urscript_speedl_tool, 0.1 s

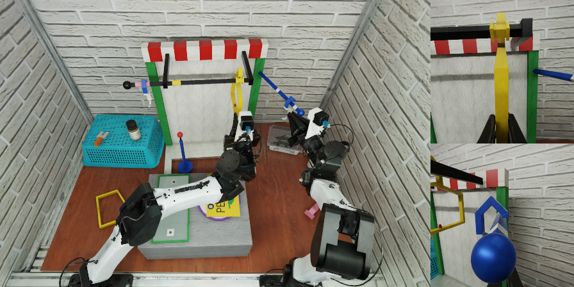R 253 545 550, -44 -26 86, 89 -1 45, 5. L 75 522 521, -7 -26 96, 100 3 8, 12. Camera 903, 1 78 62, 100 -1 0

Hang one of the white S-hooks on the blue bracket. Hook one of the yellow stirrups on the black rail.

speedl(in_tool([0.000, 0.000, 0.000, 0.00, 0.00, 0.00]), a=5) # right
rq_move(255) # right
speedl(in_tool([0.001, -0.002, 0.008, 0.00, 0.01, 0.04]), a=5) # left
rq_move(255) # left
